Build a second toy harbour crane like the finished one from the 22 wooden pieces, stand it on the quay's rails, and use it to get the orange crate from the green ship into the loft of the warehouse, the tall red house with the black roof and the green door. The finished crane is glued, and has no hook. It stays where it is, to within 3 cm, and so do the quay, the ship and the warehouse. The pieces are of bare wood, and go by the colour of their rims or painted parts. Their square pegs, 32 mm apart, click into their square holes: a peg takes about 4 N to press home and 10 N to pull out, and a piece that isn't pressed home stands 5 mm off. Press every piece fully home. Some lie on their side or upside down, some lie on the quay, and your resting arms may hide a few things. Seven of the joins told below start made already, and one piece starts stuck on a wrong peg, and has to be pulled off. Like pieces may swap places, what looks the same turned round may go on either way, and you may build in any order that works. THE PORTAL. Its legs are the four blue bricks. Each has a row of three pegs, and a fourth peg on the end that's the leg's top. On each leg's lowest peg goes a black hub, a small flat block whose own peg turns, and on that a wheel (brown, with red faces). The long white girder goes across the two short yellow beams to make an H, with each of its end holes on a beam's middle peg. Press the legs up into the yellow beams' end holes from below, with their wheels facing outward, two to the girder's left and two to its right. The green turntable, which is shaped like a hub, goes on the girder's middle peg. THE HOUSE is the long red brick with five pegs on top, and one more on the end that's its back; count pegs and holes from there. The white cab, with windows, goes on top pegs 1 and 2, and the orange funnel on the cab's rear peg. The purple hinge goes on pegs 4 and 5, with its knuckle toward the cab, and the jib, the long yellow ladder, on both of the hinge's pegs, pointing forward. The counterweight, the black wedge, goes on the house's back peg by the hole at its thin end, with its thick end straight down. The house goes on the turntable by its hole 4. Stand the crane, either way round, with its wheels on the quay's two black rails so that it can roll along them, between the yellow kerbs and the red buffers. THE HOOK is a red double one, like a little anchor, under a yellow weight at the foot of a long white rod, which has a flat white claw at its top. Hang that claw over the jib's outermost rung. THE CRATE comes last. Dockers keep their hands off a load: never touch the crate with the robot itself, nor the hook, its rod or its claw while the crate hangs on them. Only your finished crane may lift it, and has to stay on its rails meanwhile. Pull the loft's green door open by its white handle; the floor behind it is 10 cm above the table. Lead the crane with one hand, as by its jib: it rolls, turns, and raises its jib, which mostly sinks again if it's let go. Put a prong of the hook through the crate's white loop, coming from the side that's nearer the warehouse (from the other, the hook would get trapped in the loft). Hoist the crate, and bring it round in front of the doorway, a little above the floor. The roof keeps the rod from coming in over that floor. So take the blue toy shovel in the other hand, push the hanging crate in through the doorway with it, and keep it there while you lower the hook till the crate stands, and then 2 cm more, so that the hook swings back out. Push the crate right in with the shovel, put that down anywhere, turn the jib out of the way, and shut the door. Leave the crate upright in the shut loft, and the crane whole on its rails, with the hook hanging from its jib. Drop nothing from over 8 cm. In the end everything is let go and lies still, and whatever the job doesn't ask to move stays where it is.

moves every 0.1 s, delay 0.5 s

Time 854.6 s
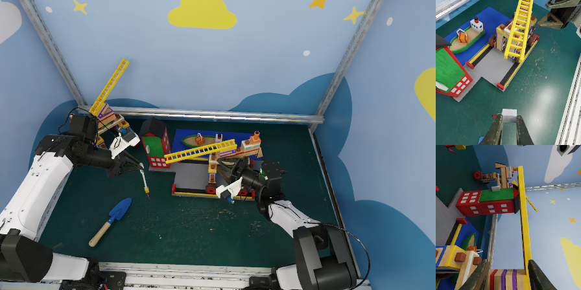C551 R507672364413506549498400509042 L444663354572565524547480414015

R497482505508499502500 L512492508508505499490
R497485505507499501500 L512492508508505499490
R497488504506499501500 L510492507508504499490
R497489504506499501500 L507492506507503499490
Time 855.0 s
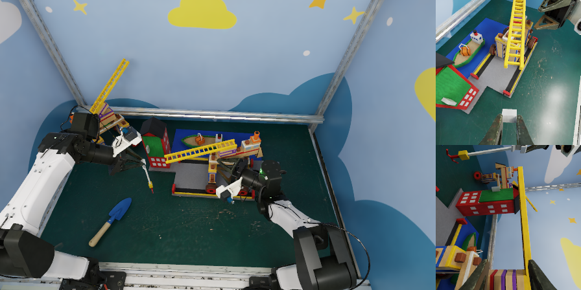C551 R507672364413506549498400509042 L446662357574562524538491408015

R497490503505499501500 L504492506507502499490
R497490503505499501500 L503492505506502499490
R497490503505499501500 L503493505506502499490
R498490504505499501500 L503493504506502499490
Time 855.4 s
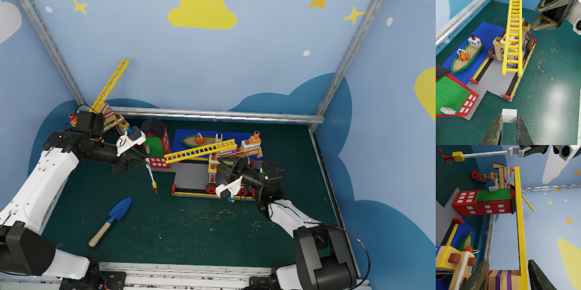C551 R507670364413504549499400507042 L448662358575562523534493406015

R498490504505499501500 L503493504506502499490
R498491503505499501500 L503493504506502499490
R498494502504499500500 L503493504506502499490
R498494502504499500500 L503493504506502499490
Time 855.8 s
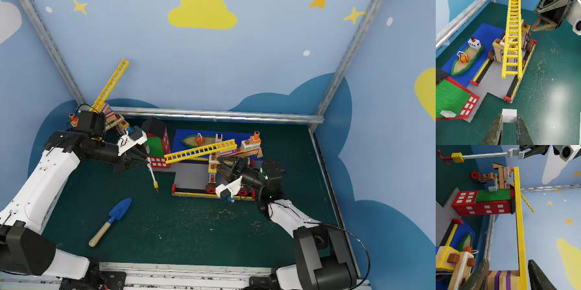C551 R507670364413504549499400507042 L449662359576561523534494406015

R498495502503499500500 L503493504506502499490
R498495502503499500500 L503494503505502499490
R498495502503499500500 L502495502504501499490
R498495502503499500500 L502496501
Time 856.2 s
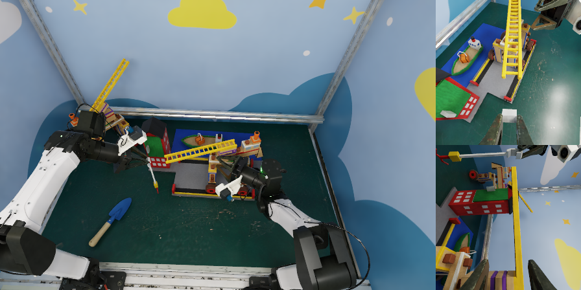C551 R507669364413503549499400505042 L449662359576561523534494406015

R498495502503499500500 L501497500
R498495502503499500500 L501498499
R499496502 L501498499
R499498501 L500498498
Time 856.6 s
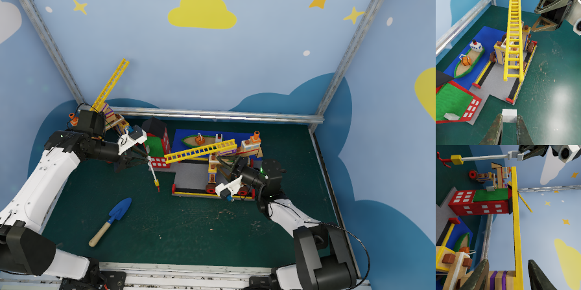C551 R507669364413503549499400505042 L450661360576560524533497406015

L500499498
L500498498
L500498498
L500499498
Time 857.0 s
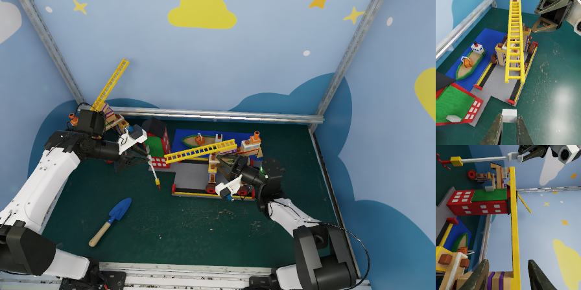C551 R506668365413503548499400504042 L450660360577559525532498405015

L500499498
L500499498
L500499498
L500499498
L500499498
L500499498
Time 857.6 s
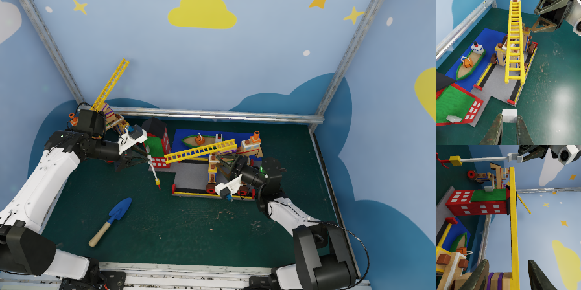C551 R506668365412502548499400503042 L450660360577559525532498405015

R494499503500500501492 L505500500
R487499506501500501492 L510501501
R483498509 L514502502500500501490
R483497511 L514504504
R484496513501504501500 L512507507498497502490
R484496514501504501500 L511509509498496503490
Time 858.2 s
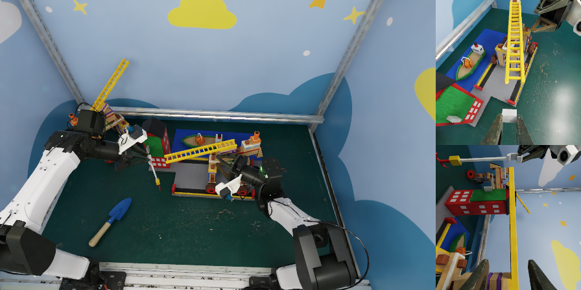C551 R506668365412502548499400502040 L450660360577559525532498405015

R491499511500504501500 L505510509498496503490
R493499511500504501500 L504512510497496503490
R494498510500504501500 L503513511497495503490
R491497510500503501500 L505514511497496504490
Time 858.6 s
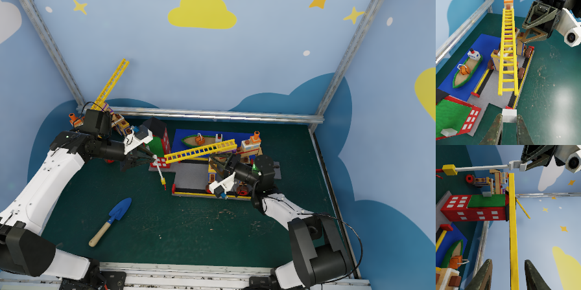C551 R500667367411501545499400501034 L455659359579557523528500404015

R495497508500503501500 L503513510497496504490
R497498507500503501500 L500513510497495503490
R497499507500503501500 L497511510497495503490
R494499507500503501500 L497511509497496503490
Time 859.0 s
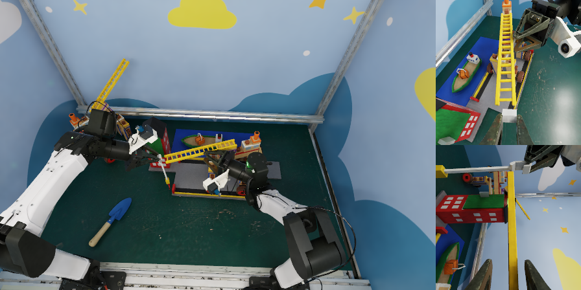C551 R495667369411501546499400500034 L459658360579557523528501404015

R493499507500503501500 L497511507497496503490
R495498507500503501500 L497511507497496503490
R498498507500503501500 L497511507497496503490
R501498506500503501500 L497511507497496503490
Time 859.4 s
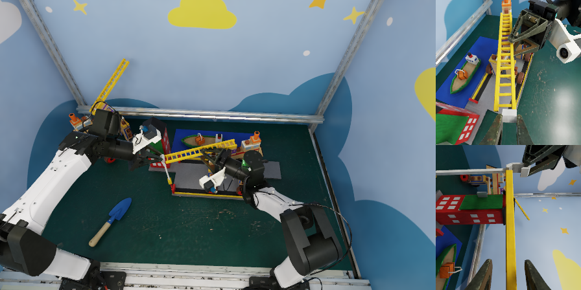C551 R493666371411500546500400499034 L461659360579557523528501404015

R502499504 L497511507498496503490
R502499503 L497511507498496503490
R502499503 L497511507497496503490
R502499503 L497511506497497503490
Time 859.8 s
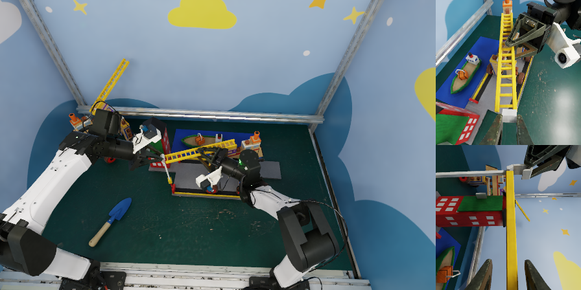C551 R490667372411500546500400499034 L461659361579557523528500404015

R502499503 L497511506497497503490
R501499502 L497511506497497503490
R501500502 L497511506497497503490
L497511506497497503490
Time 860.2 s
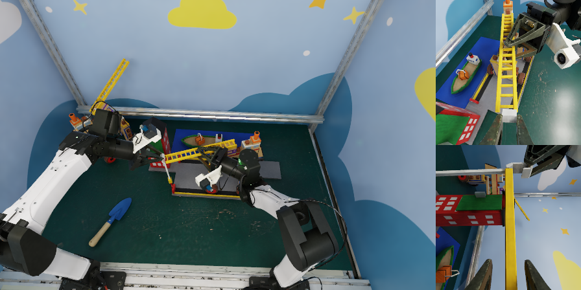C551 R490666372412500547500400499034 L461659361579557524529501404015

L497510505497497503490
L497507503498497503490
L498504502
L499502500
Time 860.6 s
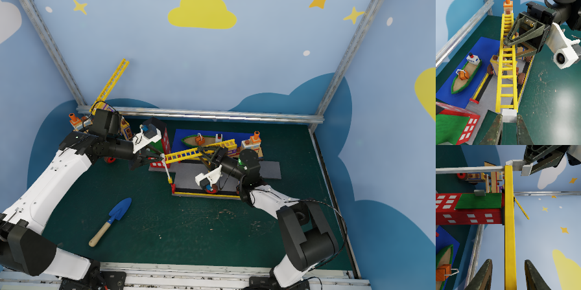C551 R490666373412499548500400499034 L461659361578557524529501404015

hold
hold
hold
hold
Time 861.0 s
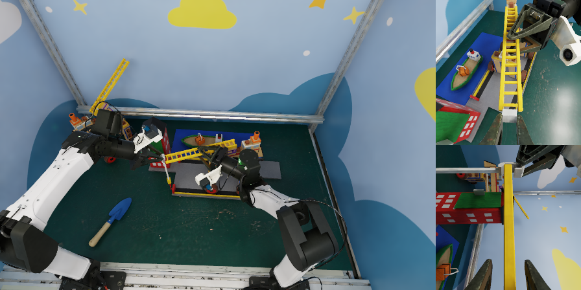C551 R490666373412499548500400498034 L460661362577559524530500405015

R500500500500500500495
R500500500500500500495
R500500500500500500494
R500500500500500500494
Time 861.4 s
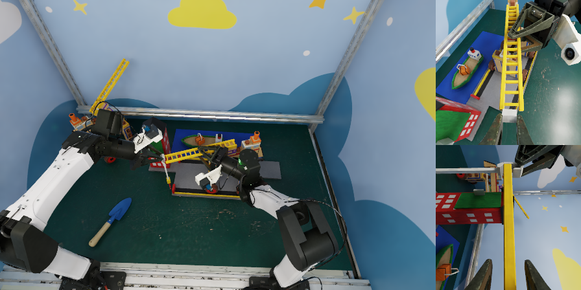C551 R490666373412499548501400499034 L460662363576560525531500405015

R500500500500500499494
R500500500500500499494
R500500500500500500494
R500500500500500500494
